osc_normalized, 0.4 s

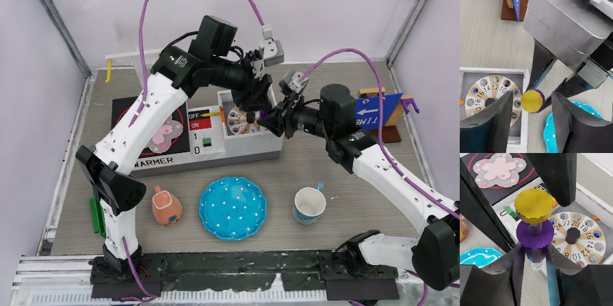R 310 -65 266, 52 83 -20, 84 -54 -4, 20. L 311 -63 336, 13 -85 -52, -99 -15 1, 41. Camera -193 7 938, 51 2 -86, -1 -100 -3

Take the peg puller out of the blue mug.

[0.220, -0.086, -0.028, -0.021, -0.001, -0.092, 1.00, -0.035, 0.195, 0.155, 0.002, 0.002, 0.002, 0.04]
